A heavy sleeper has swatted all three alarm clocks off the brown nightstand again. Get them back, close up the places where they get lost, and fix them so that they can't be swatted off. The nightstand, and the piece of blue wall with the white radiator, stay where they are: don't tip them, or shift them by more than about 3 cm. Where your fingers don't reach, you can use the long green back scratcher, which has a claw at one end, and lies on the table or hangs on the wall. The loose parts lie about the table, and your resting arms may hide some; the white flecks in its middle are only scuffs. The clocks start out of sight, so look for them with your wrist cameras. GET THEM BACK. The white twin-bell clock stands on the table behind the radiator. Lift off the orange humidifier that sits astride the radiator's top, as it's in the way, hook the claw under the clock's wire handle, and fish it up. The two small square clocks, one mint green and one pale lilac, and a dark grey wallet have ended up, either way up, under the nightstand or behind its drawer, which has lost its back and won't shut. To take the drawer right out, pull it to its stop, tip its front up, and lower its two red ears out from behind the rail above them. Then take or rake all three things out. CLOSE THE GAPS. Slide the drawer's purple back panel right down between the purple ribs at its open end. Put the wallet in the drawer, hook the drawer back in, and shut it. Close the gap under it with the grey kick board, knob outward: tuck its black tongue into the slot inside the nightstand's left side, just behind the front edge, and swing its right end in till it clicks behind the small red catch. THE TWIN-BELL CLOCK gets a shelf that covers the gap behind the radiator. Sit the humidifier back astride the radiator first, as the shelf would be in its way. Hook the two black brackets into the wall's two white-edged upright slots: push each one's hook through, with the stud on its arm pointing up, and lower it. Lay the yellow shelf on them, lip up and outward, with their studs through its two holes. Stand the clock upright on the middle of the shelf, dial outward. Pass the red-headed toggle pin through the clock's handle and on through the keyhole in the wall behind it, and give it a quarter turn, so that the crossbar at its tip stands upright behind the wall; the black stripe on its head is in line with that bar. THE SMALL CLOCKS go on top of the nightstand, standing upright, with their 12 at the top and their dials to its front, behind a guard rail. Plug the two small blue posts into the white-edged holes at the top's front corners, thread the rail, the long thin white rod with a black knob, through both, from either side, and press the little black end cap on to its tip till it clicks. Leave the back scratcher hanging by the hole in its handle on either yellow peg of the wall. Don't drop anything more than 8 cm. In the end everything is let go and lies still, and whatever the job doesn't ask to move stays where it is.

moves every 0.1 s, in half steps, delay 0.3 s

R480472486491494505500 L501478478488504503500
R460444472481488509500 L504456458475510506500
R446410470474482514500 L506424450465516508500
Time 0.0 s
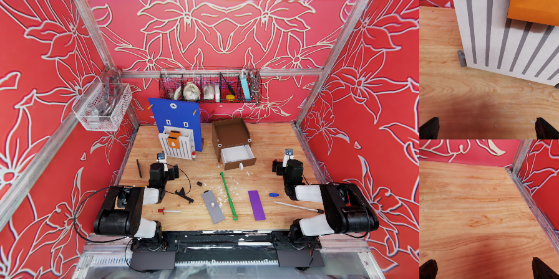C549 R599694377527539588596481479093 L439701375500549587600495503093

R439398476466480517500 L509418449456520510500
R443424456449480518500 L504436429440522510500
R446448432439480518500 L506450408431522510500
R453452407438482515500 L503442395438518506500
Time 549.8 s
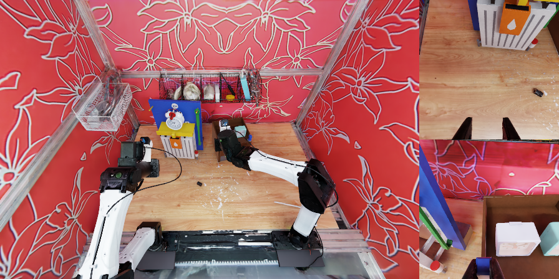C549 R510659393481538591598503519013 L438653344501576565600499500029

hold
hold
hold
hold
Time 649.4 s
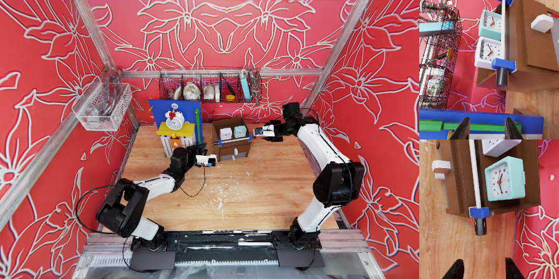C549 R564660394458575552498442581042 L491666380558517580515594470033

R534506441473554520500 L436506499452466475500
R535506439475554519500 L436504494455464474500
R535504439477554520500 L436506490455464474500
R534506441479554521500 L434508485455464472500
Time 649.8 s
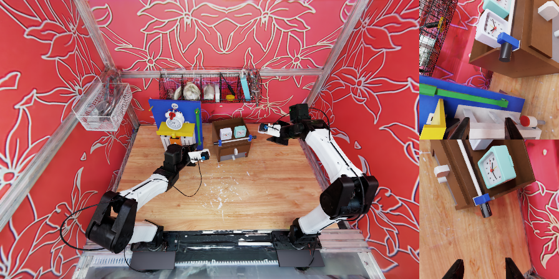C549 R569655386465575556523449583042 L482667380549529582529583453033

R532508442479554521500 L434506480457462473500
R532512442479554521500 L436502477459462474500
R532514442481554522500 L438502473459462474500
R534516441481554522500 L437500468462460473500
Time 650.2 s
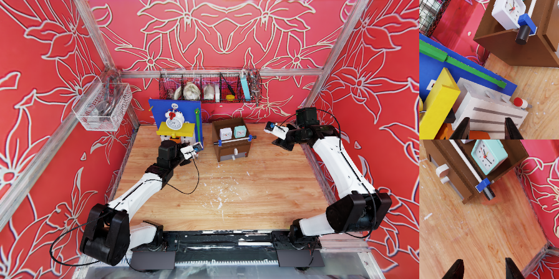C549 R573652377472576559548458577042 L472664379540539583548568445033

R533516443483554523500 L437502464462458473500
R533516445485554522500 L438502458462458473500
R531520444485554522500 L439502456464456474500
R531522444487554523500 L439502451464456474500
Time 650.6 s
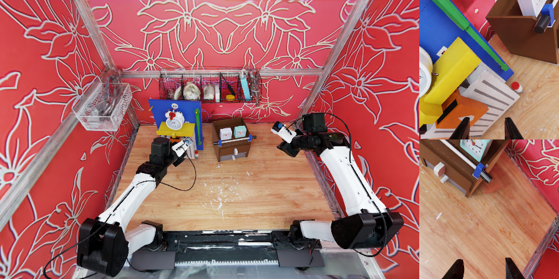C549 R577650368479576561569467564042 L464661375531548582566552445033

R533522445487554523500 L441504446464456474500
R532522446489554524500 L441502442465456475500
R532524446489554524500 L443502438467454476500
R531526448491554524500 L446502432467454476500
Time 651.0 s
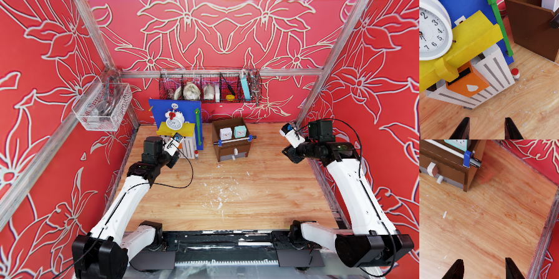C549 R581649361485576563584476549042 L456659370524555580580536452033

R531528448491554524500 L447504429467454476500
R528526454492548523500 L451504431468456478500
R525526461493540519500 L460508435471460482500
R521524470495534515500 L467510443475464486500
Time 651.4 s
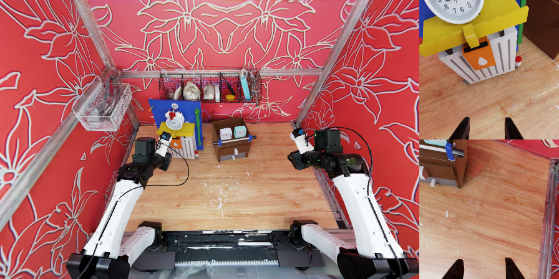C549 R586650351493575566596488524042 L448656361514564576593517468033

R516524481493524510500 L475514459480474491500
R511522492493516506500 L476510467486478493500
R507520499492510503500 L478506472487480494500
R506520501493506501500 L481502474491482496500
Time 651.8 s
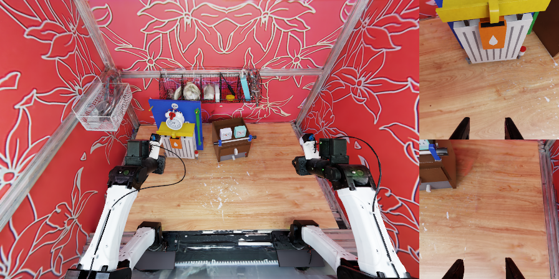C549 R588650344498574567600498506042 L443654352508571570598505483033

R506518501493504501500 L482498476493484497500
R506518501494504499500 L482500478493484497500
R504514502 L481500480492484498500
R502510501 L483500481492484498500
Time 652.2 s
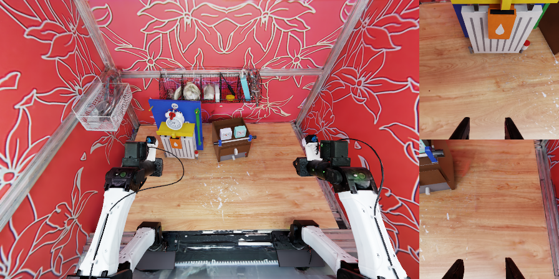C549 R589650343499574567600500502042 L441654348506574567600500491033

R501506503 L485500484494488499500
L487502490496490500500
L489504495496492503500
L490504498496494503500
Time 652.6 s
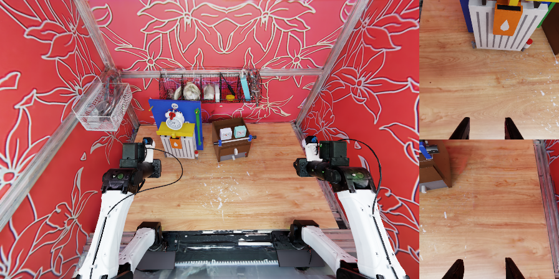C549 R590652343500575566600500500042 L440654345504575566600498496033

L491502500496496503500
L492502498
L492500498
L494502499
